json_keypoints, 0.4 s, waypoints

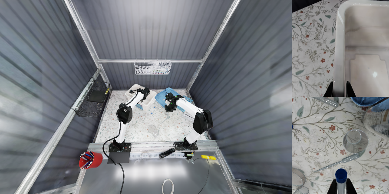R 308 -169 127, 8 11 -99, 13 -99 -10, 13. L 442 192 171, 40 60 -70, 85 -53 3, 15. Camera -121 68 902, 63 -1 -77, -2 -100 0
{"right": {"points": [298.5, -182.0, 246.3, 306.0, -153.2, 128.9, 310.2, -185.3, 125.8]}, "left": {"points": [394.8, 120.8, 255.0, 457.2, 182.8, 171.5, 427.3, 201.6, 170.6]}}

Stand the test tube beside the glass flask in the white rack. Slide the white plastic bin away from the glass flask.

{"right": {"points": [267.9, -244.1, 282.9, 309.8, -211.0, 174.6, 315.3, -236.8, 172.1]}, "left": {"points": [392.8, 174.9, 273.0, 440.6, 248.4, 190.4, 422.1, 255.8, 188.7]}}
